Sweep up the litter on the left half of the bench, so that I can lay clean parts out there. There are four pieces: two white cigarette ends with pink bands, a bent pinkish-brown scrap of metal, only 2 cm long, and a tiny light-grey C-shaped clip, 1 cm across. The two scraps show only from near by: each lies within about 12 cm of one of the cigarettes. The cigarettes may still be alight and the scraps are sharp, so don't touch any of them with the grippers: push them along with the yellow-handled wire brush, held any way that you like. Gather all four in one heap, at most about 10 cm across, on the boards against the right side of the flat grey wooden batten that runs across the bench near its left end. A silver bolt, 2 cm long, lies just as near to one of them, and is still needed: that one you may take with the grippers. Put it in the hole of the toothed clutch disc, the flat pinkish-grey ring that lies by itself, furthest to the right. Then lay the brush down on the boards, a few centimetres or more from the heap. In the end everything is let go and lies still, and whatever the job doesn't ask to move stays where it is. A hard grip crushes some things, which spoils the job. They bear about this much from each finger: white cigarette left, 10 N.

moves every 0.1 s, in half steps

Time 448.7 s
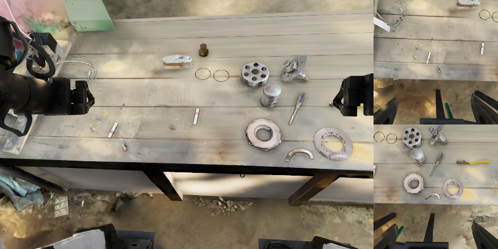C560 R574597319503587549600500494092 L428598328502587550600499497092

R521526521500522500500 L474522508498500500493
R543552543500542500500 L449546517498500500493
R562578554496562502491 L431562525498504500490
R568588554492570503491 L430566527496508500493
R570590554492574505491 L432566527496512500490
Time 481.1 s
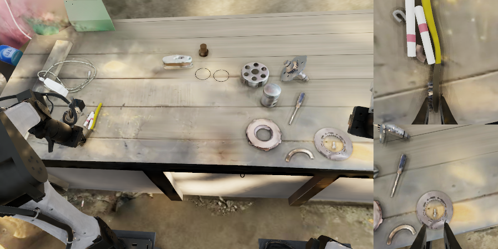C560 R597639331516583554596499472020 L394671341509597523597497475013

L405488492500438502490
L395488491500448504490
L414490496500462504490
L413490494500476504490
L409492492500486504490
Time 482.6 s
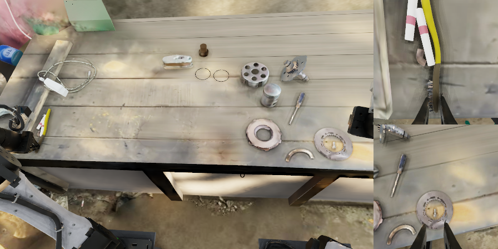C560 R597639331516583554596499472020 L355671337504597524600498494013

L454494499502506502490
L458496497
L462496497500504502490
L466496496
L468496498500504502490
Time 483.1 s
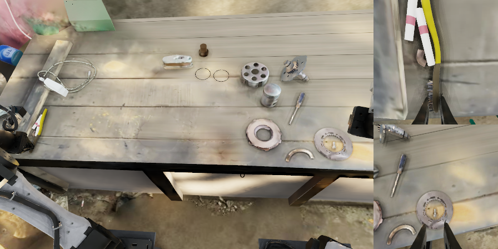C560 R597639331516583554596499472020 L350671337505597524599498490013

L466496496
L468496496
L474496496
L478496493
L480496493
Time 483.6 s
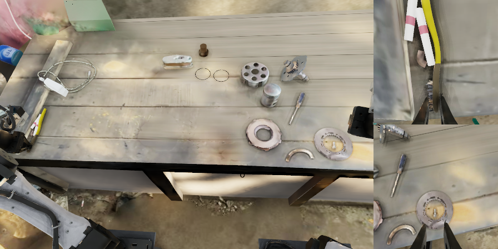C560 R597639331516583554596499472020 L348671338505597524599498488013

L480496493
L480496493
L480496493
L482496493
L482496493
L482496493
L482496493
L482496493
L482496493
L482496493
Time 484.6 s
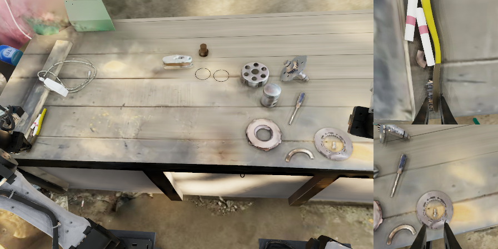C560 R597639331516583554596499472020 L348671338506597524599497487013

L484496495
L486496495
L486496495
L486496495
L486496497
L486496497
L486496497
L486496495
L486496497
L512486495502496504490
L536476494504496502490
L570468495504496502490
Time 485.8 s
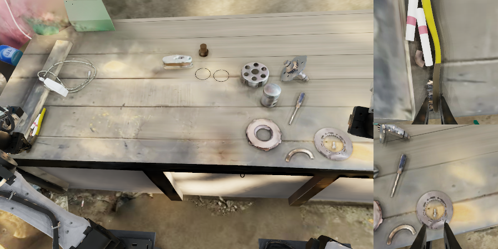C560 R597639331516583554596499472020 L349671337505597525599498488013

L598460498
L619452510
L632446531506504502490
L614464531508504501490
L592486520506502500490
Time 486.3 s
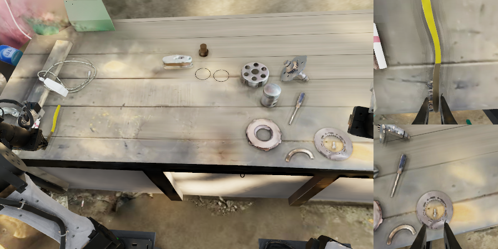C560 R597639331516583554596499472020 L367667338504597525599499489013

L567510508
L556522500
L544506501
L538492505
L538490505504506498523
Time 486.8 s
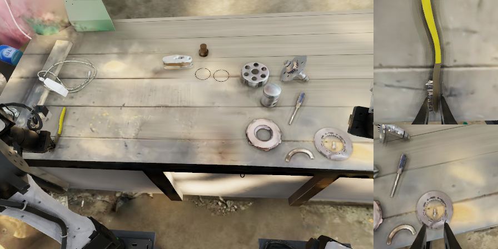C560 R597639331516583554596499472020 L370671337503597525600499492015

L538490505504506498523
L538490505502506498518
L535484508504506500500
L533484508504508500500
L533484508504508500500
L533446508504508500500
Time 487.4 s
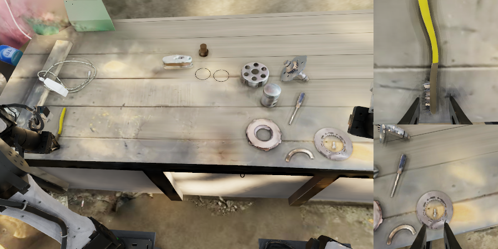C560 R597639331516583554596499472020 L371672337504597524600498493035

L533408508504508500500
L518364527514504501500
L495332552531502508500
L490322563538498505500
L496324562542498499500
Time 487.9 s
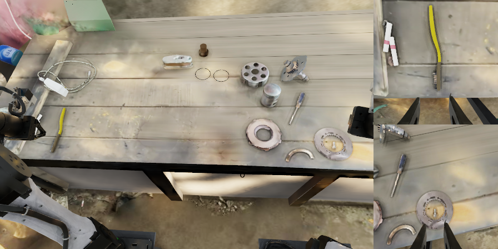C560 R597639331516583554596499472020 L368650341503595530600499494035

L509374546532500498500
L518422529524502496500
L531462514514504495500
L531470510510506495500
L529470508510506495500
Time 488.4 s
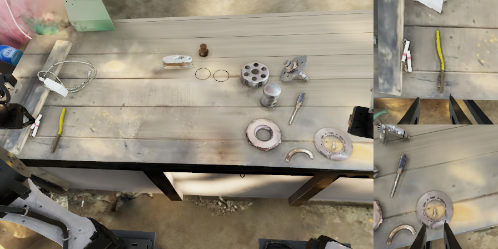C560 R597639331516583554596499472020 L366641345502592538600499496035

L529470508510506497500
L529470508508506497500
L529470508508506497500
L529470508508506497500
L527470508508506497500
L527470508508506497500
L527470510510506497500
L525470510510506499500
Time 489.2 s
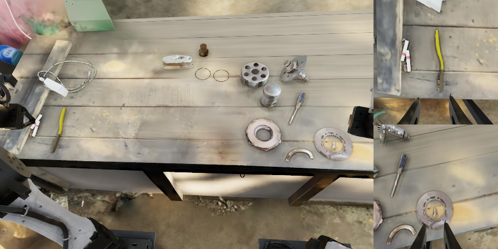C560 R597639331516583554596499472020 L367641344503593538600499496035

L527470510510506499500
L527470510510506497500
L527470510510506497500
L527470510510506499500
L527470510510506499500
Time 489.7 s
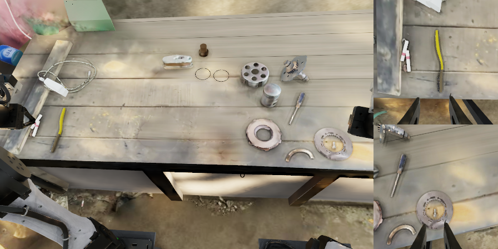C560 R597639331516583554596499472020 L367641344503593538600499496035

L527470510508506497500
L527470508508506497500
L525470510510506499500
L525470510510506499500
L527470510510506499500
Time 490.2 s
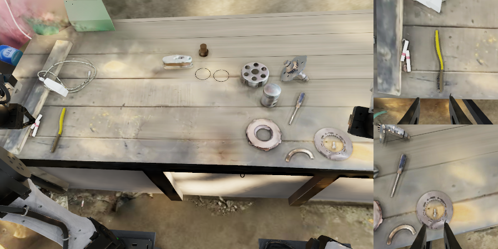C560 R597639331516583554596499472020 L367641344503593538600499496035

L527470510508506499500
L527472510508506497500
L525470510510506499500
L525470510510506499500
L527470510510506499500
L527470510508506499500
L527470510508506499500
L525470510510506499500
L525470510510506499500
L527470510508506499500
L527472510508506497500
L527470510510506499500
done
